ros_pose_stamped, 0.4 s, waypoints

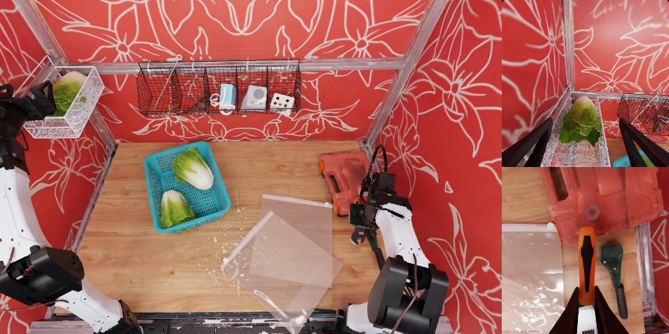R 302 -392 109, 31 -6 -95, -18 -98 0, 21. L 476 502 513, 100 8 3, 8 -100 2, 94. Camera -92 -48 913, 61 0 -79, -1 -100 -1
right_pose: {position: {x: 0.3023, y: -0.3925, z: 0.1094}, orientation: {x: 0.983, y: -0.091, z: 0.157, w: 0.016}}
right_gripper: {position: 0.0211}
left_pose: {position: {x: 0.4758, y: 0.5018, z: 0.5135}, orientation: {x: -0.696, y: -0.034, z: -0.717, w: 0.021}}
left_gripper: {position: 0.0935}

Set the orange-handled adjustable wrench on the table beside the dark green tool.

right_pose: {position: {x: 0.1962, y: -0.3960, z: 0.0814}, orientation: {x: 0.980, y: -0.006, z: 0.197, w: 0.001}}
right_gripper: {position: 0.0000}
left_pose: {position: {x: 0.3784, y: 0.4123, z: 0.4628}, orientation: {x: -0.717, y: 0.099, z: -0.689, w: 0.030}}
left_gripper: {position: 0.0942}
